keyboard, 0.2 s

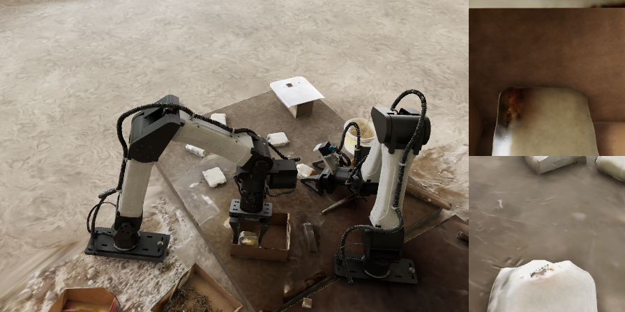R 238 907 875, -77 37 52, 56 -1 83, 79. L 38 862 602, -5 94 -35, 99 1 -12, 52. Camera 919, 0 69 72, 100 0 0

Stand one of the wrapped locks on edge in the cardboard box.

R> r2 w1 x3 L> r1 w1 x19
